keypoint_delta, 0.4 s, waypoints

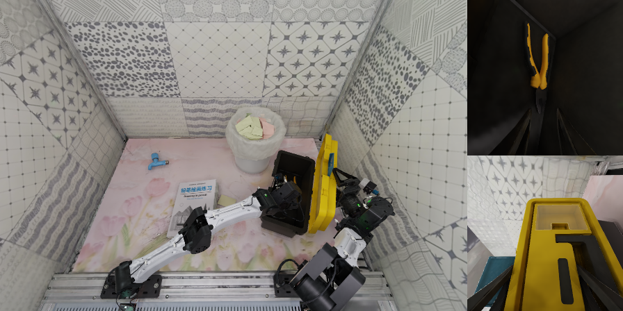R 358 636 414, -28 4 96, 7 100 -2, 86. L 248 822 423, 55 71 45, 82 -57 -10, 38. Camera 887, 0 77 63, 100 0 0

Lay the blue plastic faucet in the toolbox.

R500500500503541499497459501 L472395467487492529478496521
